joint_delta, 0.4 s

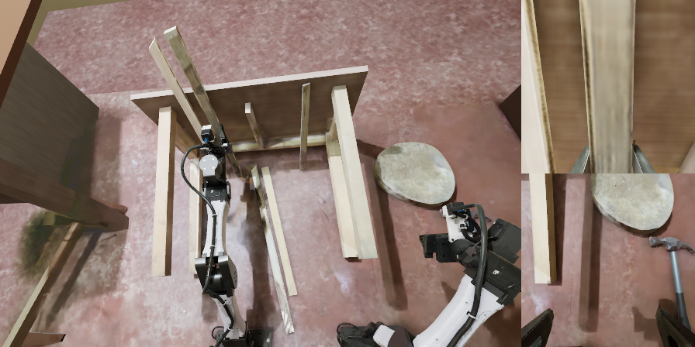R joints -41 91 112 -89 -18 -38, 272 -391 312, 48 -1 -87, 0 -100 1, 92. L joints 3 131 117 18 2 -3, 687 247 336, 100 2 8, 2 -100 5, 32. Camera 142 -3 1150, 40 11 -91, -3 -99 -14

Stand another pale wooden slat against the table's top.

L500502498503502504523
